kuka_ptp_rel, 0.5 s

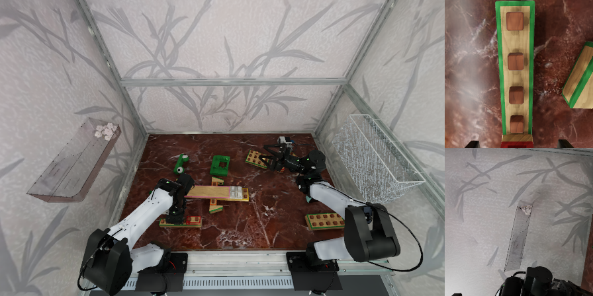R joints 8 82 42 52 -60 94, 343 -114 305, 37 92 11, 13 6 -99, 80. L joints -24 70 48 -71 -6 -113, 160 254 92, -1 12 -99, 100 -2 -1, 51. Camera -116 56 886, 64 0 -77, -1 -100 -1

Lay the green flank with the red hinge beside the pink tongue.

R: GRIP(79.6)
L: PTP_REL {A1 0.11, A2 0.09, A3 -0.73, A4 0.11, A5 -0.03, A6 1.17}
L: GRIP(52.3)
